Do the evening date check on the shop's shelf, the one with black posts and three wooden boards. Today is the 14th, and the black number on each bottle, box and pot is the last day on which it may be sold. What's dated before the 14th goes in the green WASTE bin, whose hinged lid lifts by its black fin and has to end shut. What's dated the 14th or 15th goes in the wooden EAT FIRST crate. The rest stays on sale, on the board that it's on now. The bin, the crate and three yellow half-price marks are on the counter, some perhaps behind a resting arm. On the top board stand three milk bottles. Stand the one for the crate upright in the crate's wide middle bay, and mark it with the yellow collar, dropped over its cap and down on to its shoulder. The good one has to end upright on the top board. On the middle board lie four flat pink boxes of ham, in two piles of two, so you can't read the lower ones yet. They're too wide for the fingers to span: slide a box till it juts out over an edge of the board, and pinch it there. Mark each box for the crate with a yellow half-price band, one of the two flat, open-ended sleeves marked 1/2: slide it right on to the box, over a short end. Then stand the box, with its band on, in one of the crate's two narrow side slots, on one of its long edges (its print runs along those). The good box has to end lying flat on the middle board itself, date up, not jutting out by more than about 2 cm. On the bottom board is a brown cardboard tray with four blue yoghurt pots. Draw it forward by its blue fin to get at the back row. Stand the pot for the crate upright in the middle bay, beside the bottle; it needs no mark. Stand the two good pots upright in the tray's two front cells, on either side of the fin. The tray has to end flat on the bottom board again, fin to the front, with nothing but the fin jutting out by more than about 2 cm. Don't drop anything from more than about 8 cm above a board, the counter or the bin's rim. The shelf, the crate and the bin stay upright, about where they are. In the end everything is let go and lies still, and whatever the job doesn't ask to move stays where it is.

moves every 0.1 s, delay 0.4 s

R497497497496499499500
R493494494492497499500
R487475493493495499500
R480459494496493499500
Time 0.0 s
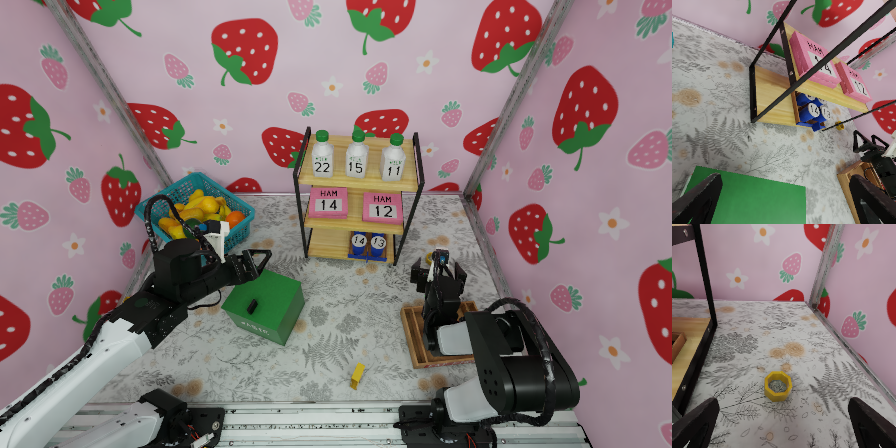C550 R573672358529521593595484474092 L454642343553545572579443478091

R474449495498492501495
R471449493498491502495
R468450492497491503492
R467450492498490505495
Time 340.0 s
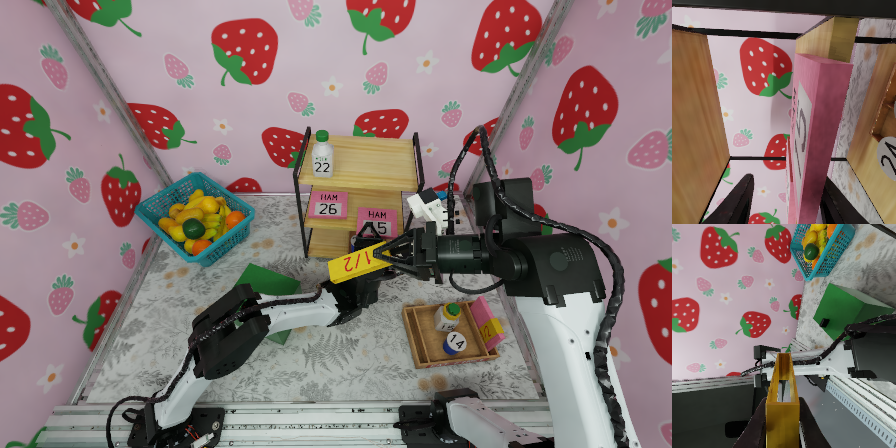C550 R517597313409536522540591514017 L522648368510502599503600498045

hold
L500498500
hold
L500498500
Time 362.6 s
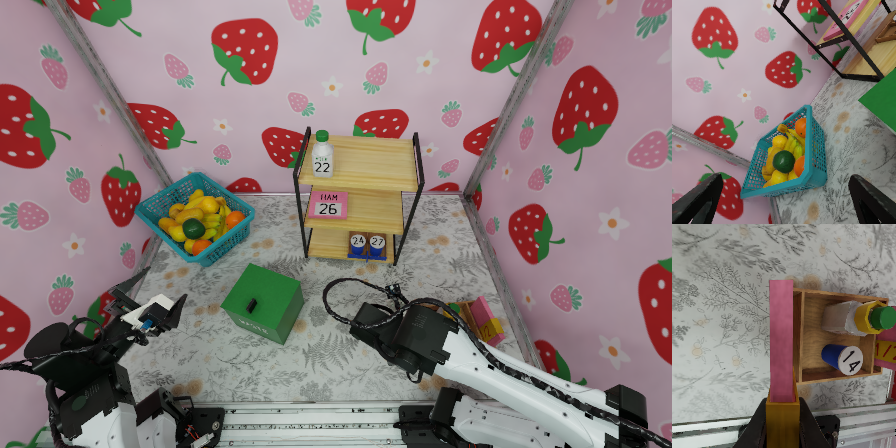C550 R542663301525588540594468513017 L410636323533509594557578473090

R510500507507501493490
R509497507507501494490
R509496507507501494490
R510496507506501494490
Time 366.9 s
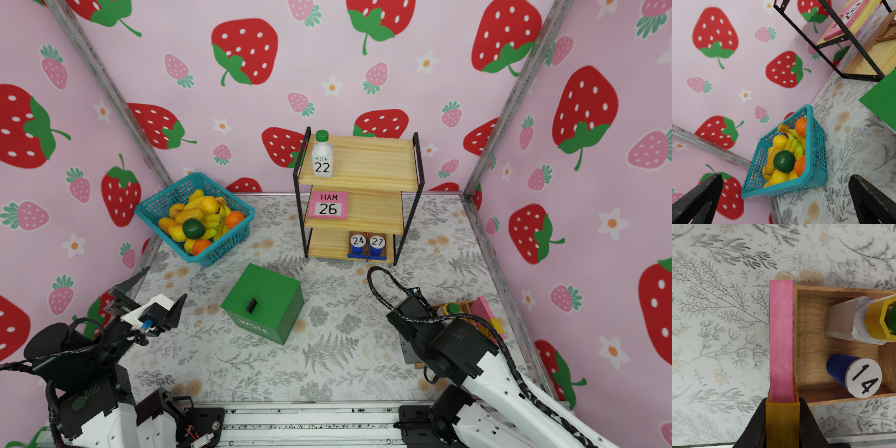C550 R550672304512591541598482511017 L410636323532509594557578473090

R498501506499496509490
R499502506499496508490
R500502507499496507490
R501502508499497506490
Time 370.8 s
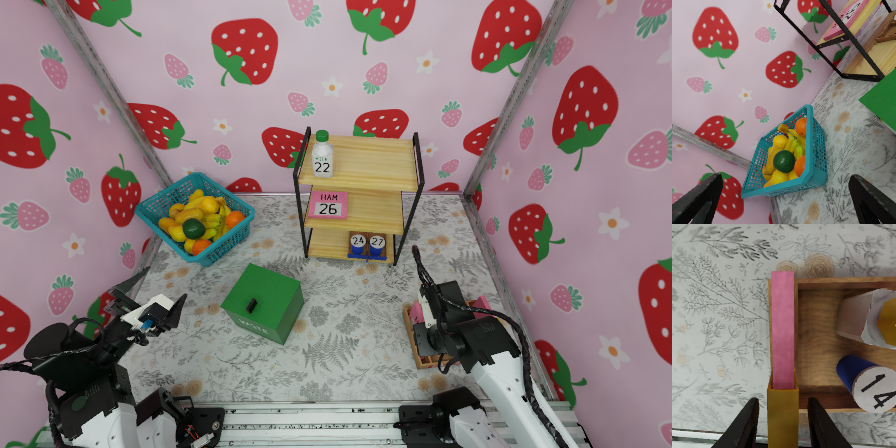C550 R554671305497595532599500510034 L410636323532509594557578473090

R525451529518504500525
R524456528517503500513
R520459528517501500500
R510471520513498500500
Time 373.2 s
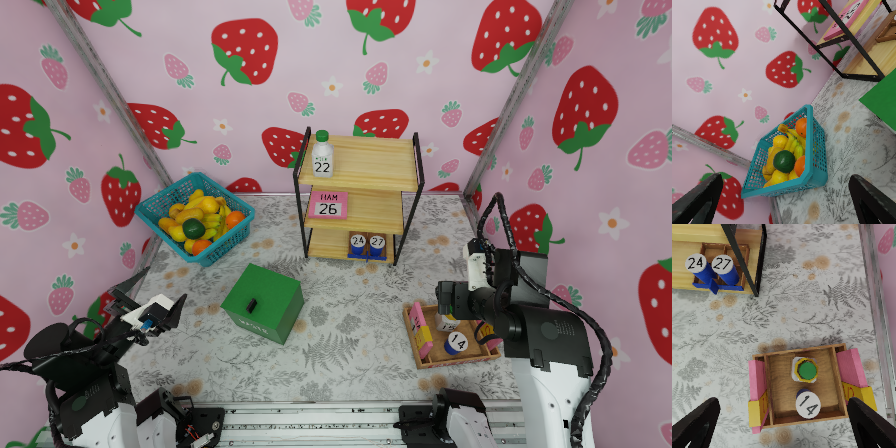C550 R566639318499579561600501499090 L410636323532509594557578473090

hold
hold
hold
hold
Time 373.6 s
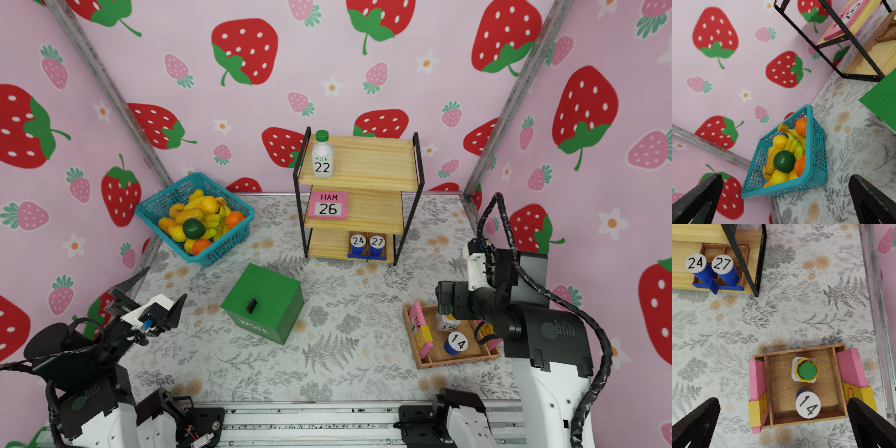C550 R566639318499579561600501499090 L410636323532509594557578473090

done
